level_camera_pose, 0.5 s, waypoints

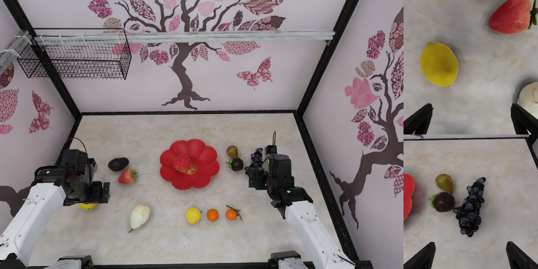R 224 747 437, 0 68 73, 100 0 1, 87. L -373 767 353, -3 97 26, 100 1 7, 93. Camera 889, 0 77 64, 100 0 0
R556687359500568573600500501087 L407692338497597526600501507093

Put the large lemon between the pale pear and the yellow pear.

R556687359500568573600500501088 L392696344495598519597501523094
